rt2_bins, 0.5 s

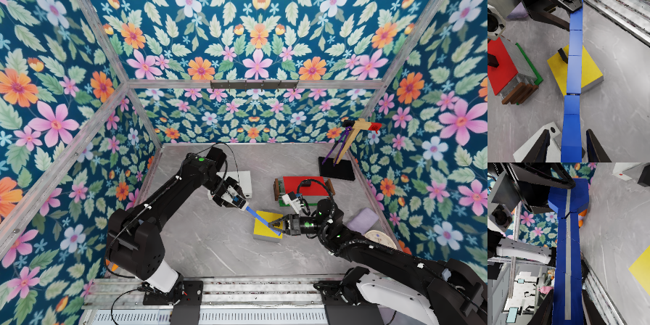R 180 -37 186, 7 98 -17, 29 -18 -94, 25. L 265 75 194, -14 -65 -74, -73 58 -37, 38. Camera -44 63 804, 63 0 -77, 0 -100 0

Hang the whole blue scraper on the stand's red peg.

0 128 128 128 128 128 128 255 128 128 128 128 127 129 255
